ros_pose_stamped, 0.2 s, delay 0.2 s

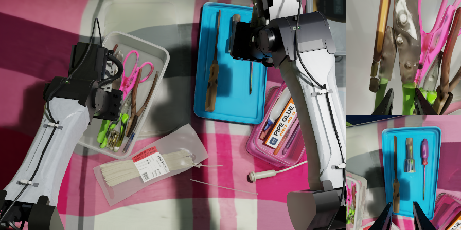R 484 -117 143, 26 15 -95, -8 -98 -17, 32. L 374 188 37, 12 -3 -99, -15 -99 1, 32. Camera 227 27 861, 15 0 -99, 2 -100 0
right_pose: {position: {x: 0.4840, y: -0.1171, z: 0.1434}, orientation: {x: -0.987, y: 0.051, z: -0.129, w: 0.080}}
right_gripper: {position: 0.0319}
left_pose: {position: {x: 0.3735, y: 0.1875, z: 0.0369}, orientation: {x: 0.995, y: -0.075, z: 0.059, w: 0.009}}
left_gripper: {position: 0.0320}

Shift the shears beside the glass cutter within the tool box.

right_pose: {position: {x: 0.3923, y: -0.1006, z: 0.2013}, orientation: {x: -0.933, y: 0.070, z: -0.157, w: 0.317}}
right_gripper: {position: 0.0316}
left_pose: {position: {x: 0.3700, y: 0.1846, z: 0.0239}, orientation: {x: 0.996, y: -0.079, z: 0.042, w: 0.006}}
left_gripper: {position: 0.0307}
